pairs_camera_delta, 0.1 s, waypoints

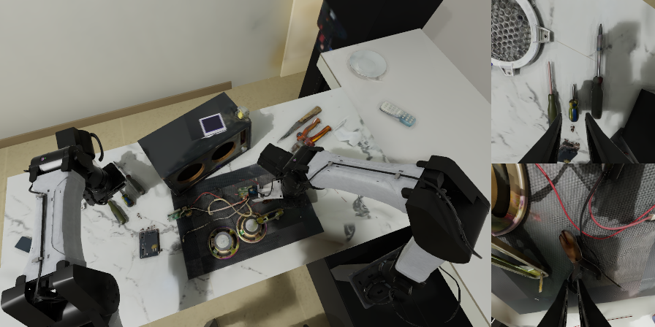R 123 104 727, 1 41 91, -8 -91 41, 15. L -375 78 687, -11 31 94, 72 -63 29, 34. Camera 720, 0 -41 -91

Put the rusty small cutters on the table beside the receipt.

R: position x=+19 y=-19 z=-42 rotation rx=+0.0 ry=-0.1 rz=-0.2 grip=-15 | L: position x=+7 y=+5 z=-45 rotation rx=+0.2 ry=-0.3 rz=+0.3 grip=-1
